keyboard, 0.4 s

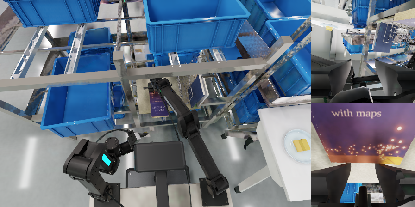R 14 979 520, -4 89 46, -99 0 -10, 40. L -34 865 166, 90 17 41, -43 14 89, 46. Camera 979, 0 92 38, 100 0 0

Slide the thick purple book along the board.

R> x1
